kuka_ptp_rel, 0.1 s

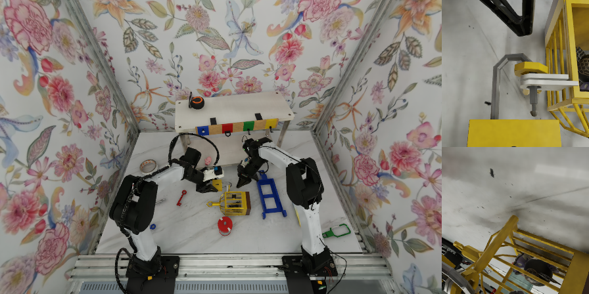R joints 24 127 103 -74 -38 26, 316 -45 74, -37 51 -77, -19 -86 -48, 0. L joints -21 104 65 -31 41 58, 317 65 82, 1 -70 -71, -100 -4 2, 54. Camera -110 31 878, 64 1 -77, 0 -100 -1

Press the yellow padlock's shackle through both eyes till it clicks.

R: PTP_REL {A1 0.29, A2 0.45, A3 0.51, A4 0.06, A5 -0.10, A6 0.31}
L: GRIP(13.7)
